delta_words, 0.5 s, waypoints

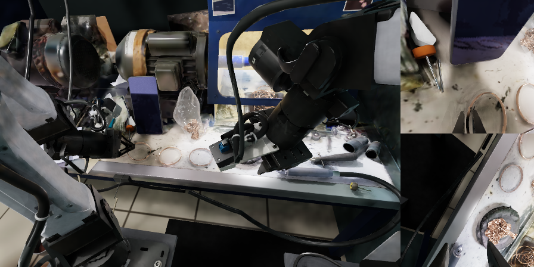R 79 323 247, -28 94 18, -35 -28 89, 39. L -230 409 381, 45 72 53, 89 -33 -31, 7. Camera 430, -6 70 71, 100 9 0

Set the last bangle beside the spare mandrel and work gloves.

R right 0 open 1 L right 1 up 3 away 1 cw 1 open 11
